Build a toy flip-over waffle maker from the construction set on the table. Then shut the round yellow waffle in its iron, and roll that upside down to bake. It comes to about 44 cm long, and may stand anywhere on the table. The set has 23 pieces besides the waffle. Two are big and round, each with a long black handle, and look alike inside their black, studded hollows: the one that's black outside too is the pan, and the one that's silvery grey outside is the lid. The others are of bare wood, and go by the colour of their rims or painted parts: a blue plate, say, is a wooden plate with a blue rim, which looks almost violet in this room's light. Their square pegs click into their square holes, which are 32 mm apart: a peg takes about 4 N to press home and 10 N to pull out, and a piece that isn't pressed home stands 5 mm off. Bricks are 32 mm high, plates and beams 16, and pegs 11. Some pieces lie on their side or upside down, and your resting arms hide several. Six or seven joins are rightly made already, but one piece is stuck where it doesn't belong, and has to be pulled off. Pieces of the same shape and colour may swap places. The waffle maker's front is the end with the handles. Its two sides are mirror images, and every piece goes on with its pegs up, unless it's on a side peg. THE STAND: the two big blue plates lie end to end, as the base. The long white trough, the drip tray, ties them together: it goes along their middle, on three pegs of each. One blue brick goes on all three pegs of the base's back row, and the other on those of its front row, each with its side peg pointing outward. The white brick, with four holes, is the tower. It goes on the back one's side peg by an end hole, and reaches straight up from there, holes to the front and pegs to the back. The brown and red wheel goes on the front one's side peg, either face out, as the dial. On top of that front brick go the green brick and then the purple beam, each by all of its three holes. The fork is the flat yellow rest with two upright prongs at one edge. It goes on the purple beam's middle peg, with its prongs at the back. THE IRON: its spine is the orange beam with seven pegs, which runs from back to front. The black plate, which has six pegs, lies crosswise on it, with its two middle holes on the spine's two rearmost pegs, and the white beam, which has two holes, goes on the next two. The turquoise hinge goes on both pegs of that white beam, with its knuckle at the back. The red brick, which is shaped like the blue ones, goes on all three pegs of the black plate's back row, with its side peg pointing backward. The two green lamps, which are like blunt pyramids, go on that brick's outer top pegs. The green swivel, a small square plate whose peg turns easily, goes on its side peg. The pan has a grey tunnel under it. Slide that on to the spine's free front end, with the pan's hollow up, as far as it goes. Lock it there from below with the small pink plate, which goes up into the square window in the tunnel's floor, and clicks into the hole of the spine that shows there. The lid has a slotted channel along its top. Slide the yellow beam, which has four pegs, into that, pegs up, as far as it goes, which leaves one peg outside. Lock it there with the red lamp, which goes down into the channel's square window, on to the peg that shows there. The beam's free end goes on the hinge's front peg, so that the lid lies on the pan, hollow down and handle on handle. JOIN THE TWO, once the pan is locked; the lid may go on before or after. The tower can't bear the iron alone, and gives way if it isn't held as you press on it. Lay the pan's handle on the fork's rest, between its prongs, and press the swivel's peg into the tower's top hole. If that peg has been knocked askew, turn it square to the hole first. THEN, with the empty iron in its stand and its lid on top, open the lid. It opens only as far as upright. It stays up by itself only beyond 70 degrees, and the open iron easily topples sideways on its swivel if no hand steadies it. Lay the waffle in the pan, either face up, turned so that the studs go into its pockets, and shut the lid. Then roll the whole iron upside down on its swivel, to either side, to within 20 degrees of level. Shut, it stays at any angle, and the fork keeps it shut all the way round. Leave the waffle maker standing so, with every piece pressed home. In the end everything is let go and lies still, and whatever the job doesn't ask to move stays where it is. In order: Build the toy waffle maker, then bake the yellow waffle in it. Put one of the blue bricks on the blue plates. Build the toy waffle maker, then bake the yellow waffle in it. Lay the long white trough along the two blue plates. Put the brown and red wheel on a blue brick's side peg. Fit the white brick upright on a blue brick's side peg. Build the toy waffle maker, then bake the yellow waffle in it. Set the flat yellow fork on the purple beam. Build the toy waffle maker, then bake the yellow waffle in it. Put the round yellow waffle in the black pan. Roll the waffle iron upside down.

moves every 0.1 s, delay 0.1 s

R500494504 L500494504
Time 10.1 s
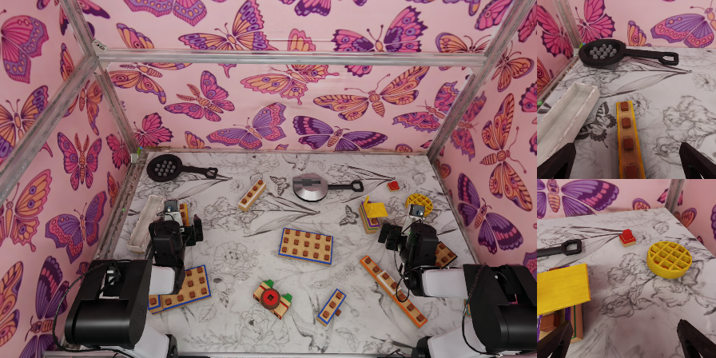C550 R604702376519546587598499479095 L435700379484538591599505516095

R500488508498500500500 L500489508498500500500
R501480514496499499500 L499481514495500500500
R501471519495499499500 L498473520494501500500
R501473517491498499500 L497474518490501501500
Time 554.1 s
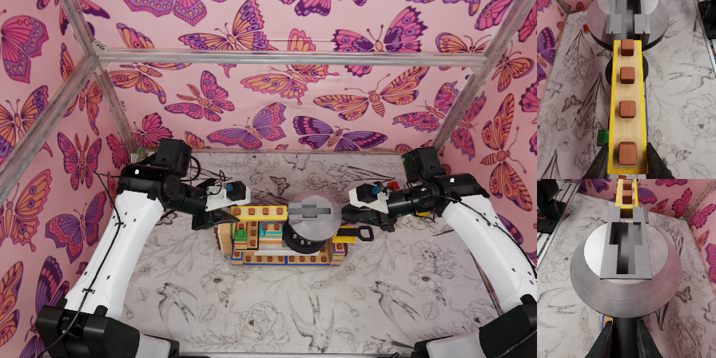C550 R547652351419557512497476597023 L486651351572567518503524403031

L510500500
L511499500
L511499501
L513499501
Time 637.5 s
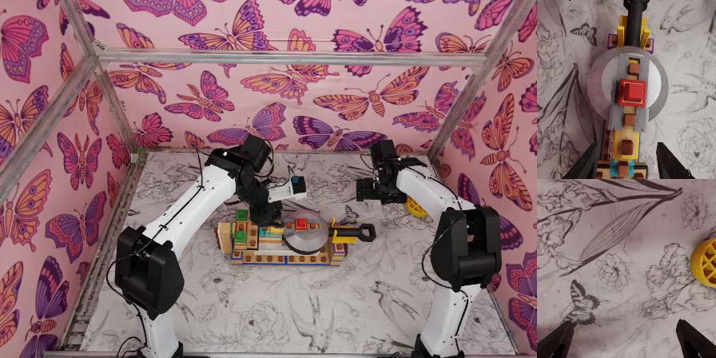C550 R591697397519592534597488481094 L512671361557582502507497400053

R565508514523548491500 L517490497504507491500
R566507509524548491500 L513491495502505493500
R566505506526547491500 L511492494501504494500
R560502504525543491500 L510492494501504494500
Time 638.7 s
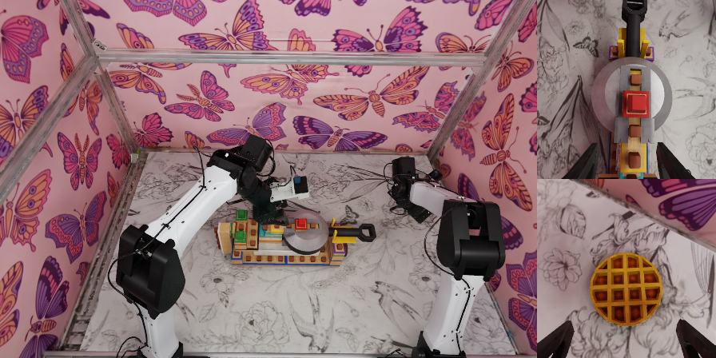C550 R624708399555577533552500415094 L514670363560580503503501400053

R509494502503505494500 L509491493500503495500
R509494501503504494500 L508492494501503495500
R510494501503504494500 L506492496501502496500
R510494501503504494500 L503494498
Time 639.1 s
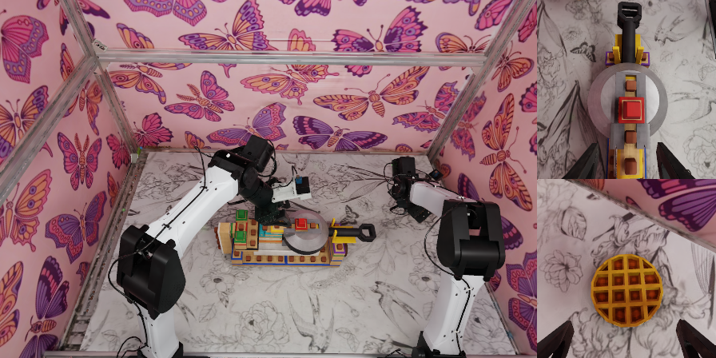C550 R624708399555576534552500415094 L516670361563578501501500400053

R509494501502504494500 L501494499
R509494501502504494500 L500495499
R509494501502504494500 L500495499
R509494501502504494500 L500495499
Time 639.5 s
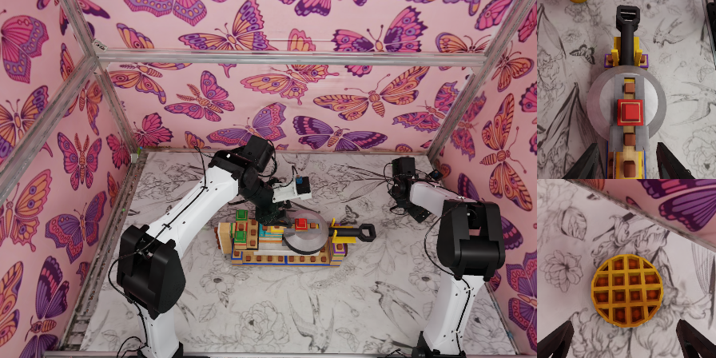C550 R624708399555576534552500415094 L517670361563577500500500400053

R509494501502504494500 L500495499
R509494501502504494500 L500495499
R508495501502504495500 L500495499
R506495502502503496500 L500495499
R504495502502502498500 L500496499
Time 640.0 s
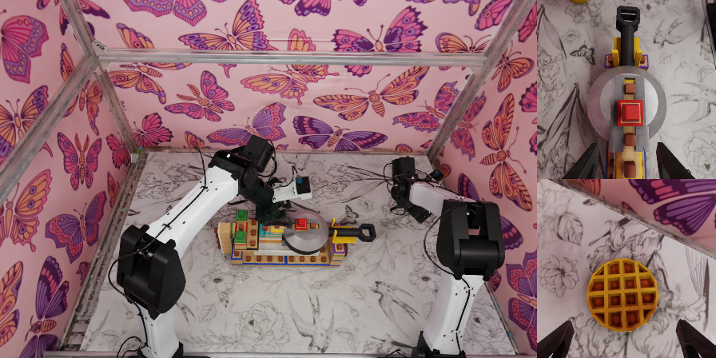C550 R626707399559574533550499413094 L517669361564577500500500400053

R503495503502501499500 L500496499
R502496503 L499496499
R501496503 L499496499
R501496503 L499496499
R501496503 L499496499
R501496503 L499496499
R501496503 L499496499
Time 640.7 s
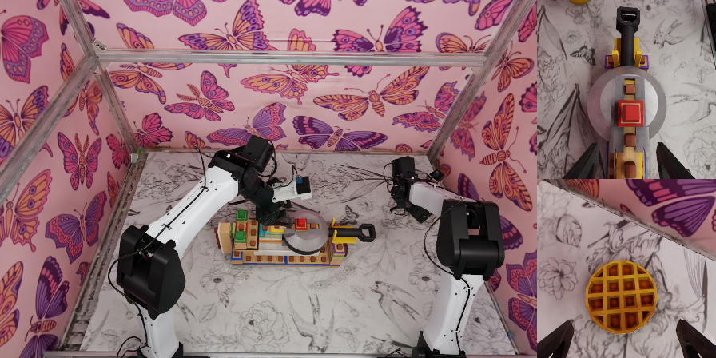C550 R626707399559574533550498413094 L517669361564577500500500400053

R501496502 L499497499
R501496502
R501496502
R501496502
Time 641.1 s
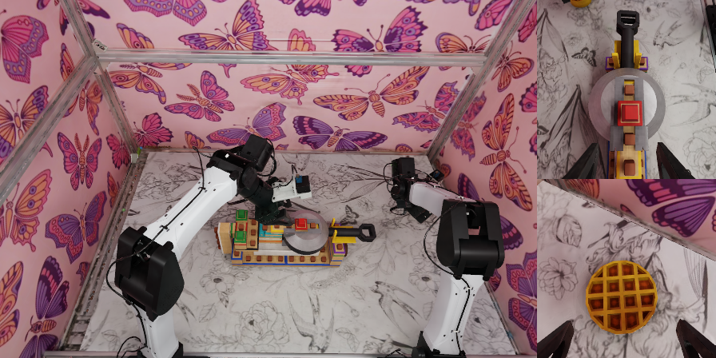C550 R626707399559573533550499413094 L517668361564577501500501400053

R501496502
R501496502 L507509498504501500500
R501497502 L515516495509502500500
R501497502 L520519497508502500500
R500497502 L521516505508500500500
R500497502 L516511514506497499500
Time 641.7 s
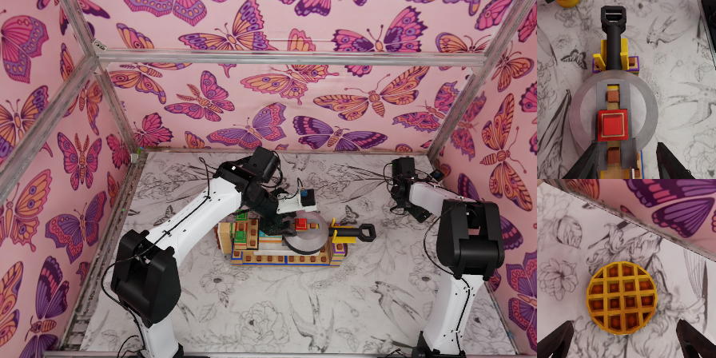C550 R626707399560573533549499413094 L521673356564576500495505400053

R500497502 L512513514504496500500
R501497502 L508514513502496501500
R501497502 L507514510501496502500
R500497502 L505514509500496502500
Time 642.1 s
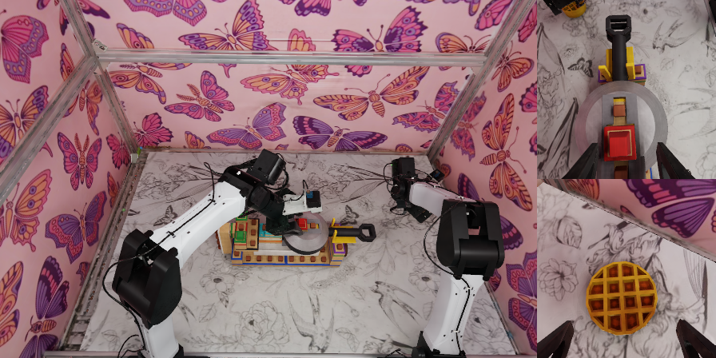C550 R626707399560573533549499413094 L524674358567574504495510401053

R500497502 L502514508499496503500
R500497502 L501513507498497503500
R501497502 L501512507498497503500
R501497502 L501512507498497503500
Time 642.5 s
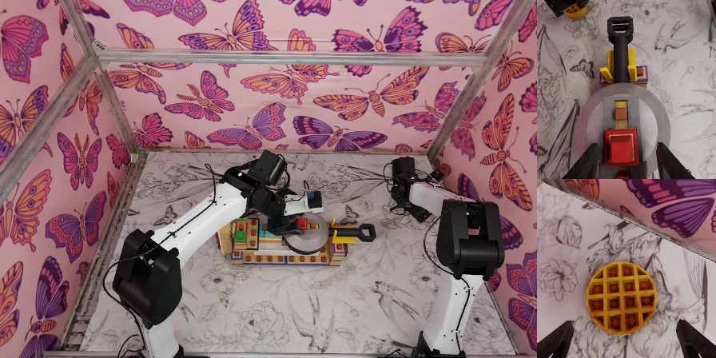C550 R626707399560573533549499413094 L525674359567574505496511401053

R500497502 L501512507498497503500
R500497502 L501512507498497503500
R500498501 L501512507498497503500
R500498501 L501510506499497503500
R500498501 L501504505
R500498501 L501499503
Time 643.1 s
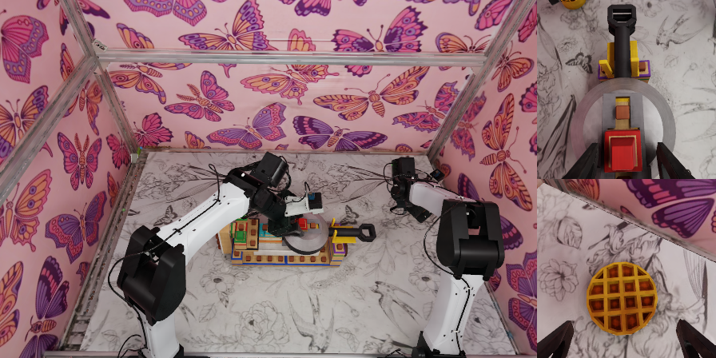C550 R626707399560573533549499413094 L525678359565576504497508400053

R500498501 L501497503
R500498501 L501497502
R501498501 L501497502
R500498501 L501497502
R500498501 L501497502
R500498501 L501497502
R500498501 L501497502
R500498501 L501497502
R500498501 L501497502
R500498501 L501497501
R500498501 L501497501
L501498501
L501498501
L501498501
L501498501
L501498500500500499495
L501499500500500499495
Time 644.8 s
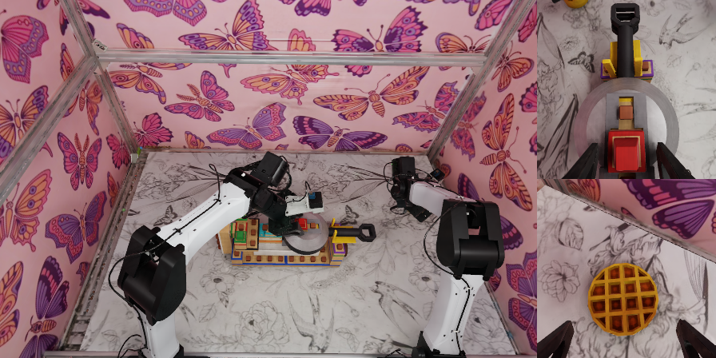C550 R626706399560573533549499413094 L525678360564576506498509400053

L500499500500500500495
L500500500500500500495
L500500499500500500495
L500500499500500500495
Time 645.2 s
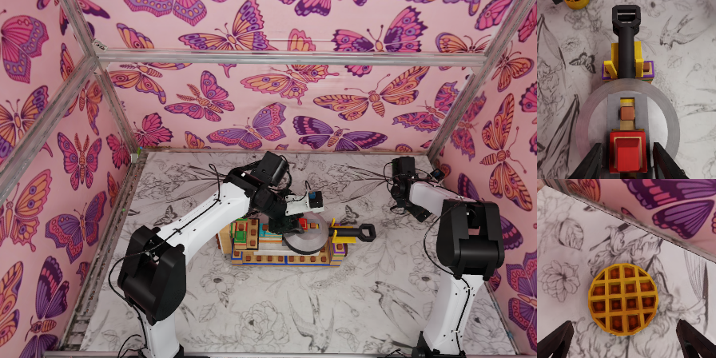C550 R626706399560573533549499413094 L525677360564576506498509400046

L500500499500500500495
L500500499500500500495
L500500499500500500495
L500500499500501500495
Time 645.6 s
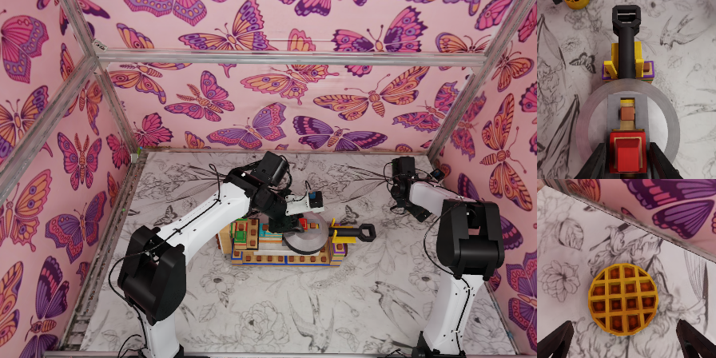C550 R626706399560573533549499413094 L525677360565576506499509400039

L499500499500500500495
L499500499500500500495
L499500499500500500495
L499500499500500500495
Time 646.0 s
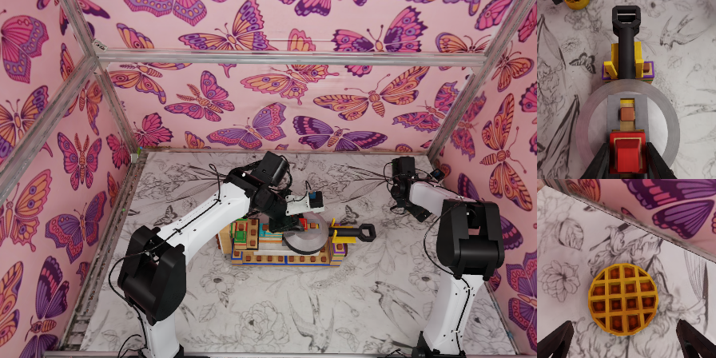C550 R626706399560573533549499413094 L525677360565576506499509400033

L499500499500500500495
L499500499500500500495
L499500499500500500495
L499500499500501500508
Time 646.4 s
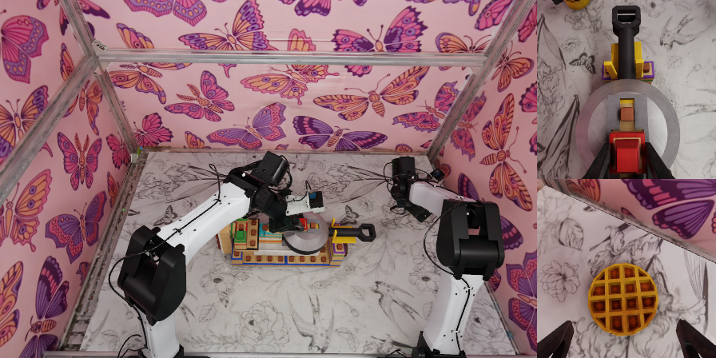C550 R626706399560573533549499413094 L525677360565576506499509400031

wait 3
L498497499
L497494499
L494489498499500499500
L492484497499501498500
L488477495500501497500
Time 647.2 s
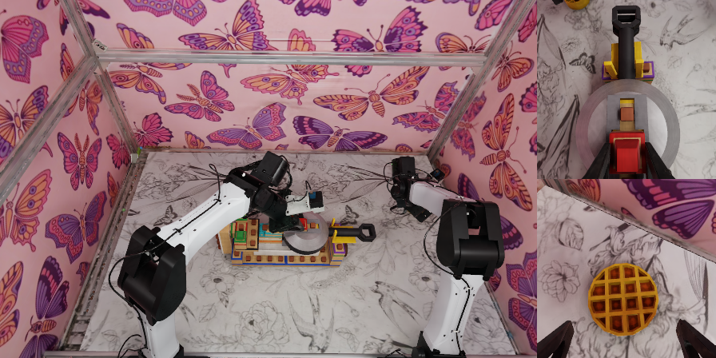C550 R626706399560573533549499413094 L525677360565576506499509400031

L484470495500501495500
L479465495500501495500
L476460495501501494500
L472460495501501494500
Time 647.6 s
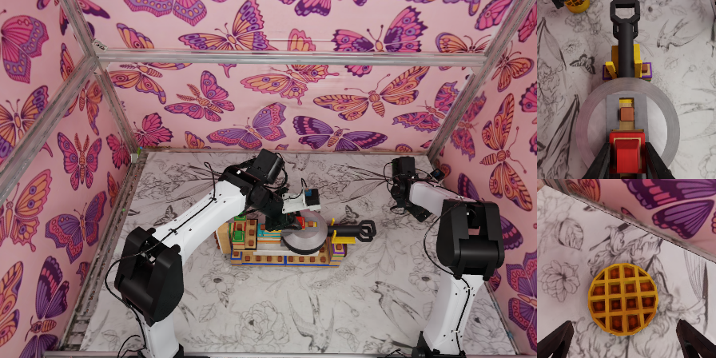C550 R626706399560573533549499413094 L523675360566575504498508400031

L471461495502501494500
L470464495502501495500
L468468496503500496500
L468474497502501496500
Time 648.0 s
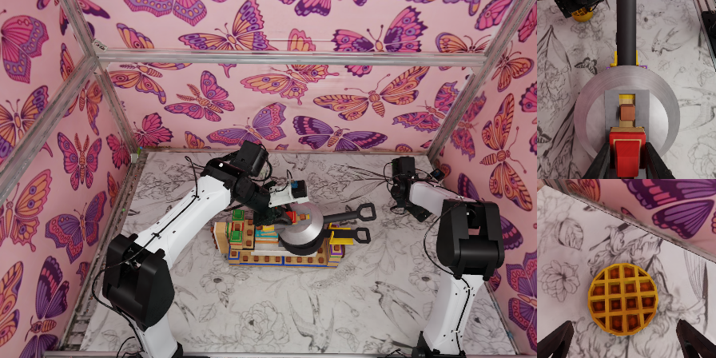C550 R626706399560573533549499413094 L516667359570571503498507400032

L467479497502501496500
L467484498502501497500
L466487498502501498500
L466492498501501498500
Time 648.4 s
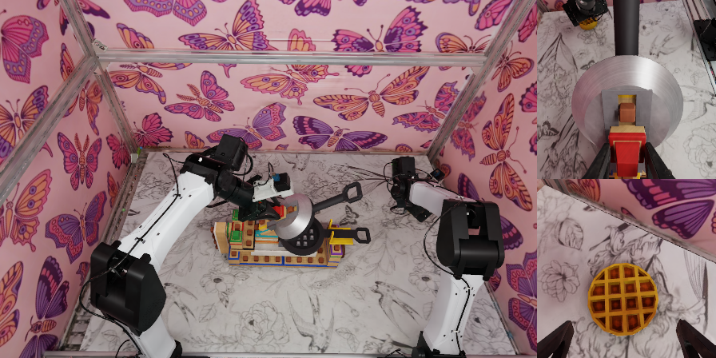C550 R626706399560573533549499413094 L508661359575567504498508400032

L466495497
L469499497501501500500
L473502497501501500500
L478504496
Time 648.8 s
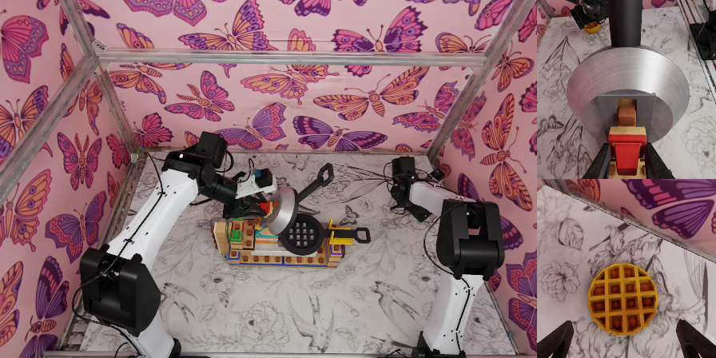C550 R626706399560573533549499413094 L501659360577563504498508400032

L482505496
L486505496
L489505496
L491506496
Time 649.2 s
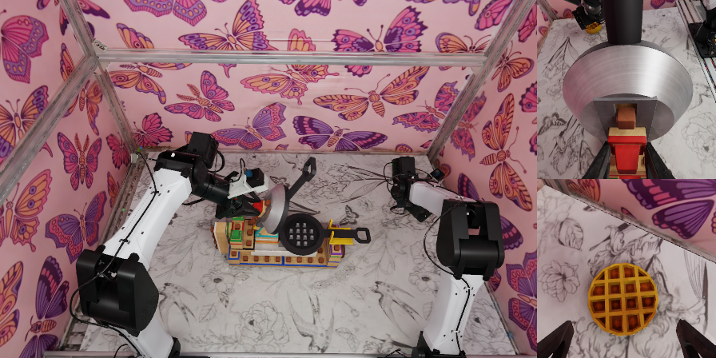C550 R626706399560573533549499413094 L497658360578562504498509400031

L492505496
L492505497
L492506497
L492506497
L492506497
L492506497
L492506497
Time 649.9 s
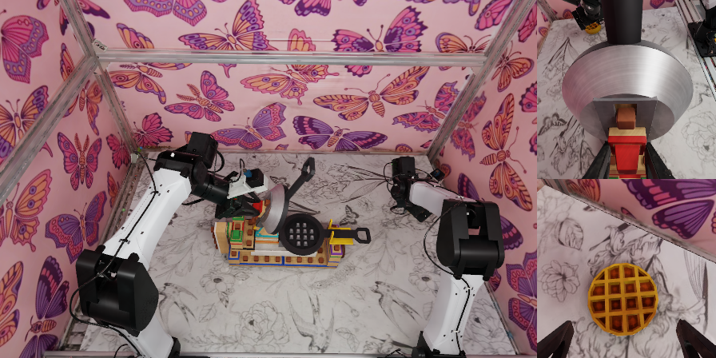C550 R626706399560573533549499413094 L497658360578562504497510400031

L492505497
L494505498
L496505498
L497505499
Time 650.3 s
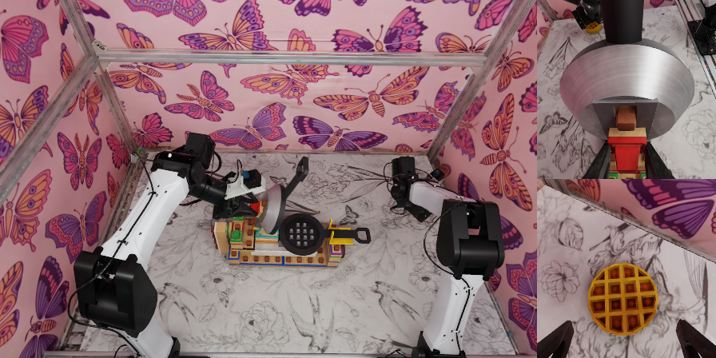C550 R626706399560573533549499413094 L496658360578562504497510401031

L497505499
L498505499
L498505499
L498505499
L498505499
L498505499
L498504499
L498504499
L498504499
L498504499
L498504499
L497504499498499500500
L496504499498499498500
L494504500498500496500
L494503501499500494500
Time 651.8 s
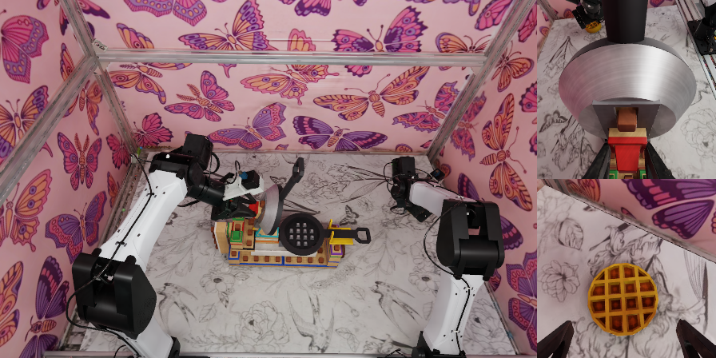C550 R626706399560573533549499413094 L494659359579562505498510401031

L495503501499501492500
L495502501499501492500
L496502501500501491500
L497502502500501491500
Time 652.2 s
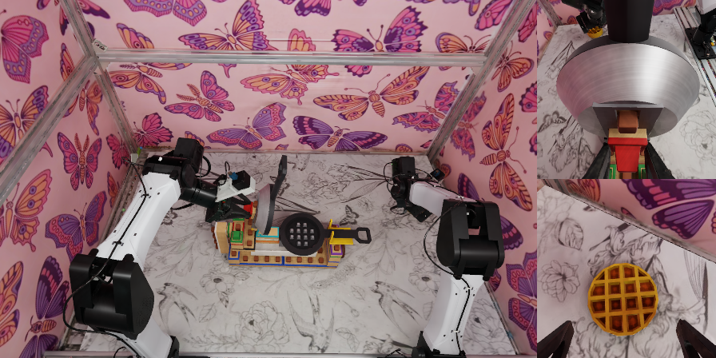C550 R626706399560573533549499413094 L492659359583556504499509400031

L497502502500502491500
L498501502500502492500
L500501503500501494500
L502500503500501495500
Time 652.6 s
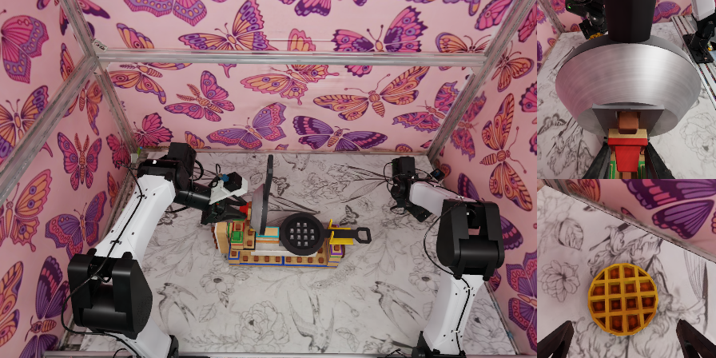C550 R626706399560573533549499413094 L489660359586551504499510400031

L504500503500501496500
L504500503499501496500
L504500503499501497500
L504500503499501497500
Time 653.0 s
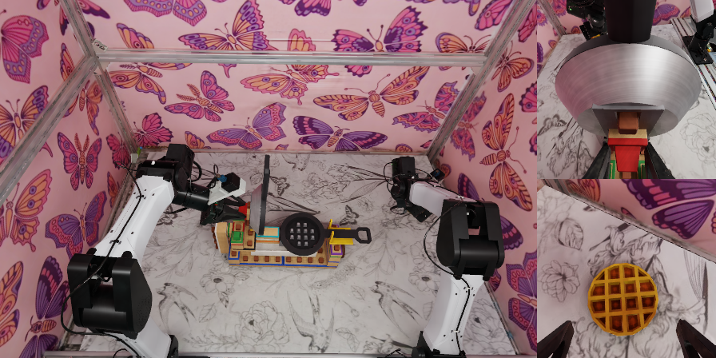C550 R626706399560573533549499413094 L489660359586550504499510400031

L504500503499501497500
L504500503499501497500
L504500503499501497500
L504500503499501497500
L504500503499501497500
L504500503
L504500503
L503500502
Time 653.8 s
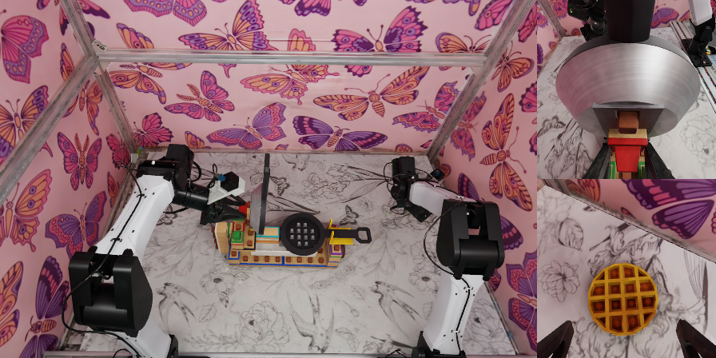C550 R626706399560573533549499413094 L489660359587548504499509400031

L503500502
L502500503
R507506505500496500500 L502500503
R514513511500491500500 L502500503
R517519514500491500500 L503500502
R515526513499493501500 L503500502
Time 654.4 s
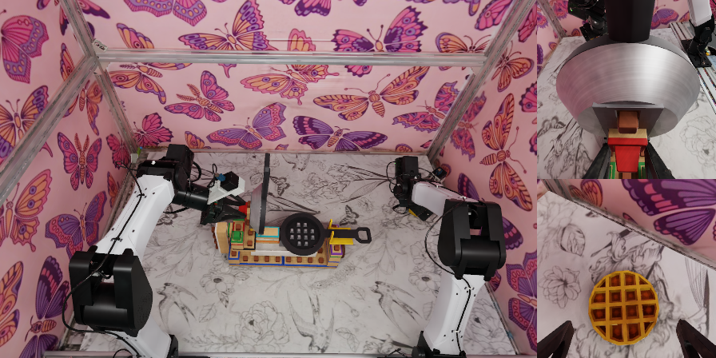C550 R630706401560572536551500414094 L489660359588548504499509400031

R507530511497494501500 L503500502
R503535509496495502500 L502500503
R500532508496495502500 L502500503
R500525508498496502500 L502500503
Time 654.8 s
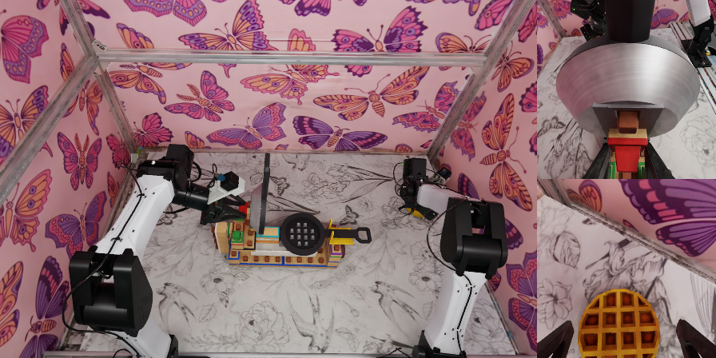C550 R634709403560571537553499415094 L489660359588548504499509400031

R500520507499497502500 L502500502
R499518506499498502500 L502500502
R498518505499498502500 L503500502
R497519504498498503500 L503500502
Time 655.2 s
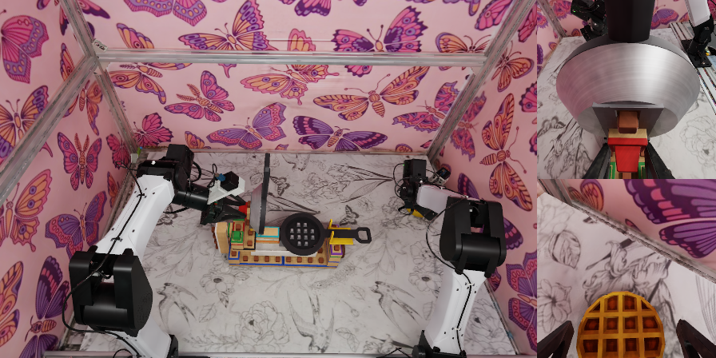C550 R635710404560571538554499416094 L489660359588548504499509400031

R497520503498497503500 L502500502
R497520502498498503500 L502500503
R497520502497498502500 L502500502
R497520502497498502500 L503500502
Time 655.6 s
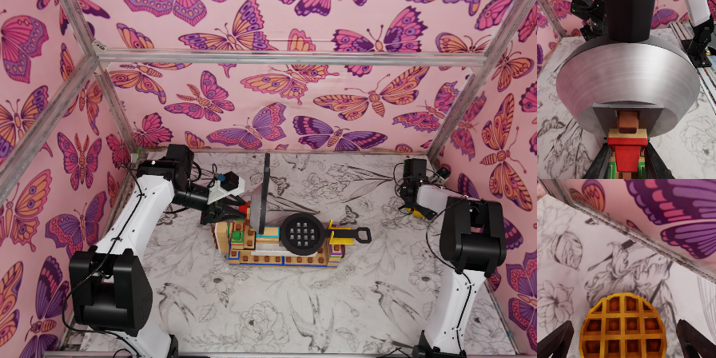C550 R635710404559571538554500416094 L489660359588548504499509400031

R497520501497498502500 L502500502
R497520501497498502500 L502500502
R497520501497498502500 L502500503
R497520501497498502500 L503500502
R497520501497498502500 L503500502
R497518501498498502500 L502500502
R498511501 L502500503
R499504502 L502500503
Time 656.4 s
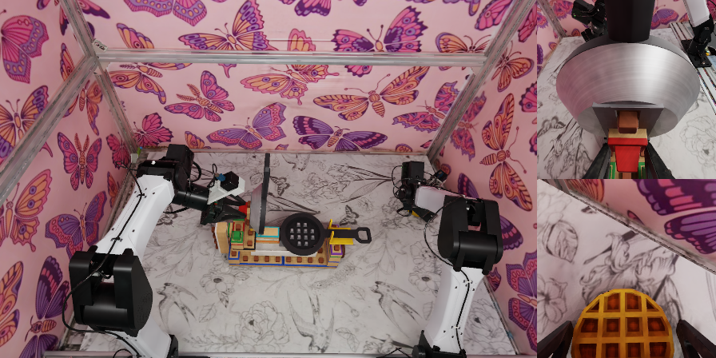C550 R634714404558572537555499417094 L489660359588548504499509400031

L502500502
R500502500 L502500502
R500502499 L502500502
R500502499 L503500502
R500502499 L503500502
R500502499 L502500503
R500503499 L502500503
R500503499 L502500503
R500503498 L502500503
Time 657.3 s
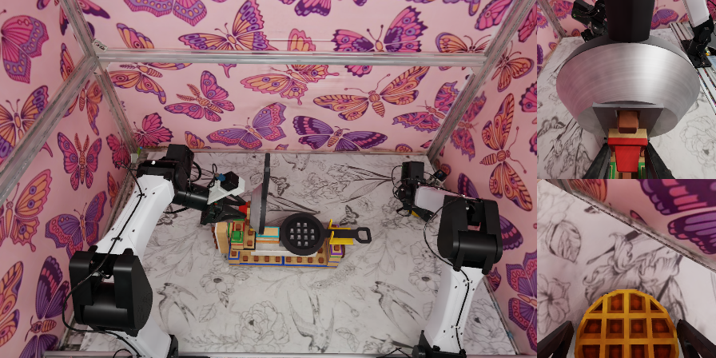C550 R634714405558572538556500417094 L489660359588548504499509400031

R500503498 L502500503
R500503498499500501475 L502500503
R500503498499500501475 L502500503
R500503498499500500486 L502500503
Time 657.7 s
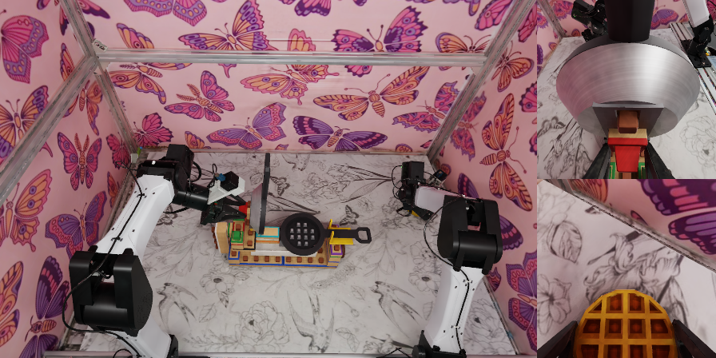C550 R634714405557572539556500417084 L489660359588548503499509400031

R500503498499500500486 L502500503
R500503498499500500486 L502500503
R500503498 L502500503
R500503498 L501500502
R500503498 L501500502
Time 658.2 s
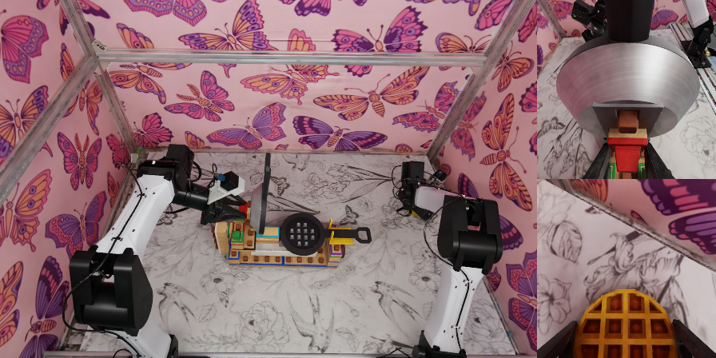C550 R634714405557572539556500417084 L489660359588547503499508400031

R500503498 L501500502
R500503498 L501500502
R500503498 L501500502
R500503498 L501500502
R500502498 L501500502
R500502498 L501500502
R500503498 L501500502
R500502498 L501500502
R500502498
R500502498
R500502498
R500502498
R500502498
R500502498
R500502498
R500502498
R500502498
R500502498
R500492498
R500482498
R485469500499497500490
R471456503499494500490
R450446506501490500490
R432438512505486499490
R424434512507485499490
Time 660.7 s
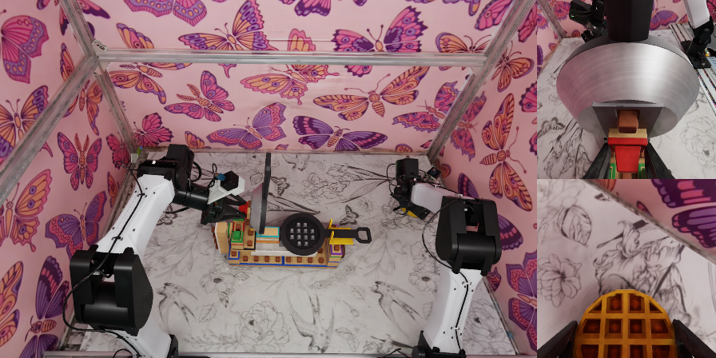C550 R625710404554575537561494421084 L489660359588547503499508400031

R425435508508486499490
R430437502508487499490
R433438496508488499490
R433438491508488499490
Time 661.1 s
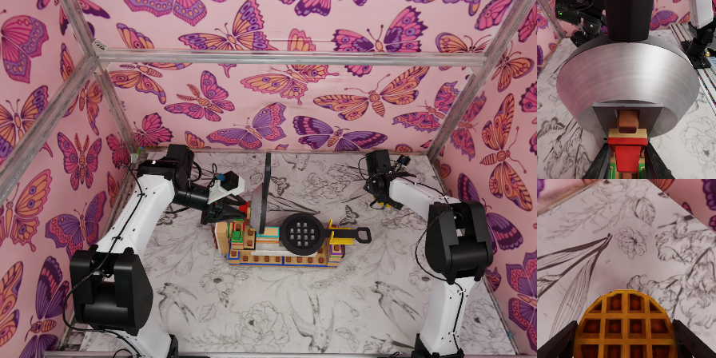C550 R600700406546575548576495435084 L489660359588547503499508400031

R433437488509487500490
R434437483509487500490
R436437479509487500490
R438437474509487500490
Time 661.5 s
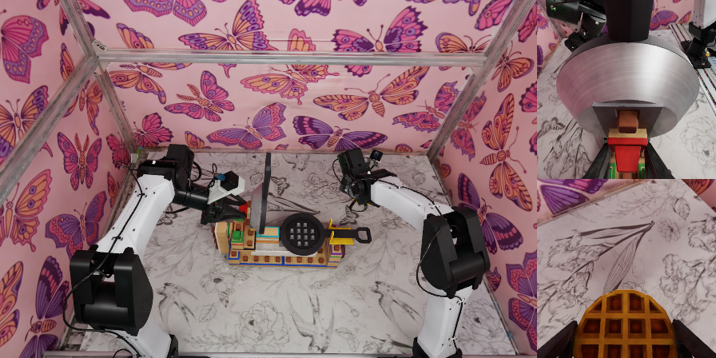C550 R577690401536574556586496450084 L489660359588547503499508400031

R439438470509487501490
R442439465508487501490
R444440462508487502490
R448442457508487502490
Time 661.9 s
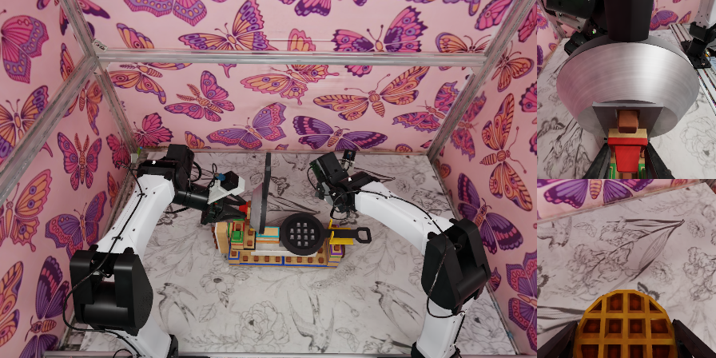C550 R555680391526573563594496467084 L489660359588547503499508400031

R451444452508486502490
R454446448509486503490
R456448445509485503490
R465468449508487504490
